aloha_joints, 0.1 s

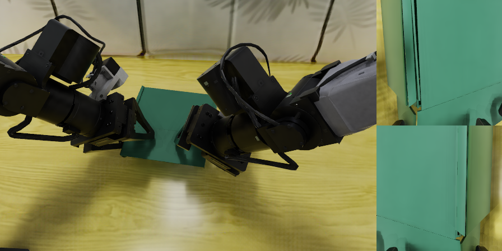R joints 55 87 37 -1 5 66, 212 -17 59, 42 48 -77, -9 -82 -56, 64. L joints -36 77 30 -7 19 -39, 224 90 62, 27 -58 -77, -14 -81 57, 61. Camera -148 -21 514, 67 3 -75, 5 -100 0
[-0.626, 1.343, 0.531, -0.115, 0.333, -0.686, 0.66, 0.963, 1.510, 0.651, -0.012, 0.083, 1.157, 0.70]

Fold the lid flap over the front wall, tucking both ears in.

[-0.632, 1.332, 0.490, -0.072, 0.319, -0.683, 0.67, 0.973, 1.512, 0.620, 0.034, 0.112, 1.146, 0.69]
